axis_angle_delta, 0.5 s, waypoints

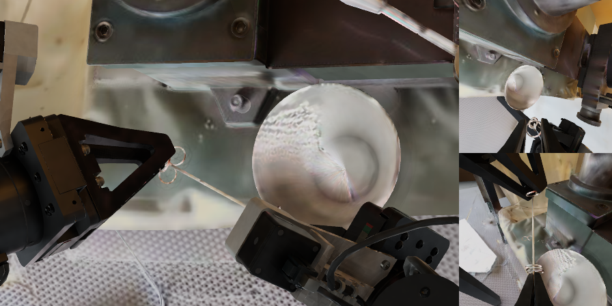R 191 13 123, 47 82 -32, 87 -50 0, 2. L 232 90 184, 41 -54 -74, 25 -72 65, 17. Camera 151 -200 722, 14 39 -91, 6 -92 -39

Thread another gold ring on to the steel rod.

right position: 0.0 0.0 0.0; rotation: -0.57 0.12 -0.81 0.1; gripper: 0.0
left position: -1.2 -2.4 -2.0; rotation: 0.23 0.59 -0.77 7.6; gripper: 1.6
